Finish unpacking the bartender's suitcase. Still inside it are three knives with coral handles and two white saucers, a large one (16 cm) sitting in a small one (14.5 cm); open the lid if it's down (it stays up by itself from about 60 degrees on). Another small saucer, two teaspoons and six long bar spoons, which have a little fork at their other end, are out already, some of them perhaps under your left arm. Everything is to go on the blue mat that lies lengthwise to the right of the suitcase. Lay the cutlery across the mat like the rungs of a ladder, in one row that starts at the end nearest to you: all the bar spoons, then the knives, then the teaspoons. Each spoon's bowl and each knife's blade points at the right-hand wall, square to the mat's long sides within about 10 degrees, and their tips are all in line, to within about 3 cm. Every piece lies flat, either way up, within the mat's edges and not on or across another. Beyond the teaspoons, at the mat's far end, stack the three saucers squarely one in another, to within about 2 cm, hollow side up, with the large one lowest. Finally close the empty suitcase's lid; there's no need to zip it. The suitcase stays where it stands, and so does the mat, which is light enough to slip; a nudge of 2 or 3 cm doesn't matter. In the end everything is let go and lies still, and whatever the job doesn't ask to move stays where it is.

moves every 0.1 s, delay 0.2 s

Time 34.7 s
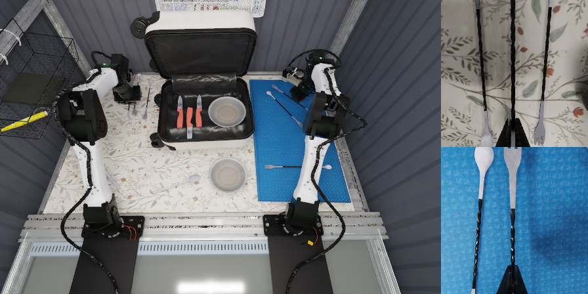C559 R584697429486595527573491567003 L407696424497596528600502504005

R494494471502481503498
R492499466500481503498
R493498465501481503498
R494497464502480503498
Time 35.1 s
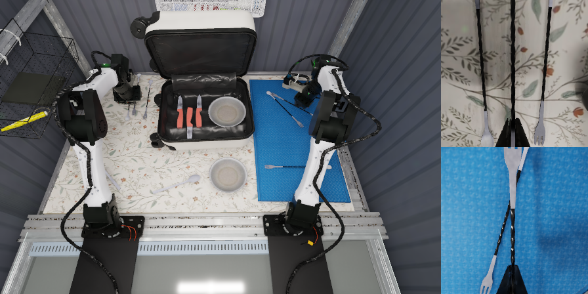C559 R584695418482596523562493578003 L407696424497596528600502504005

R493498462502480504498
R493498461502480504498
R492499460502480504498
R491501458501479504498
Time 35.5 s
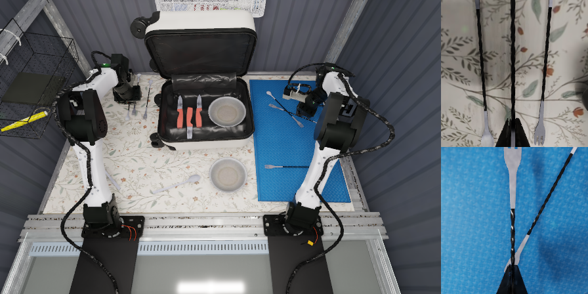C559 R583694404477596518548495587003 L407696424497596528600502504005

R491502458501479504498
R491503457501479504498
R491505457501480504498
R491506457501480504498
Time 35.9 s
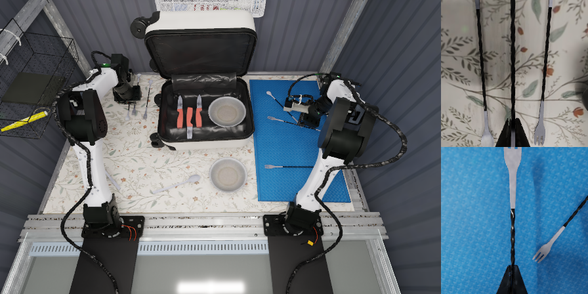C559 R582693391473595514532495595003 L407696424497596528600502504005

R491507457501480504498
R491508464501482504498
R492511467501483504498
R492513471500485505498
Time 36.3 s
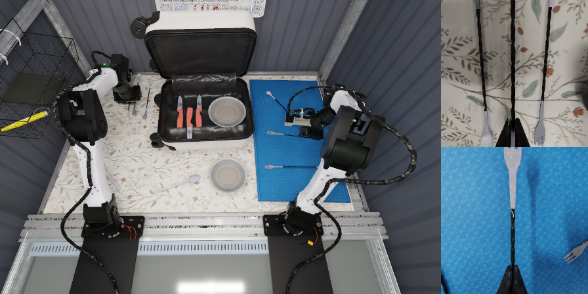C559 R581694377471595511515493599003 L407696424497596528600502504005

R492513474499487505498
R493515484499491505498
R493516492500494504498
R494517496499496504498
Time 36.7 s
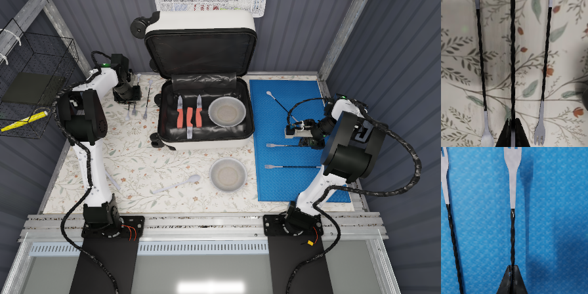C559 R580696368470595508502492600003 L407696424497596528600502504005

R494517497499498505498
R495513497498499505498
R494515495497499505498
R494516494496499505498
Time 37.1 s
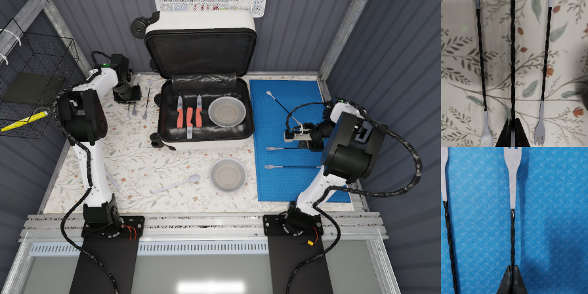C559 R580699368470595509498490599003 L407696424497596528600502504005

R493519493495499505498
R493520493495499506498
R493519493495499506498
R493516493495499506498
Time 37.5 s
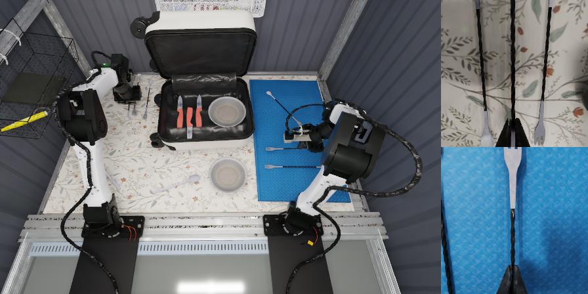C559 R580700368470595511498488599003 L407696424497596528600502504005

R493513493495500506498
R493512493495500506498
R492512492494500506498
R492512492494500506498
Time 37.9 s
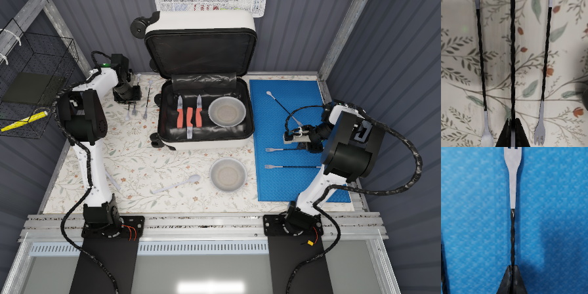C559 R580702369470595511497488599003 L407696424497596528600502504005

R493510492495500505498
R495505493496500504498
R497503494497500502498
R498502496
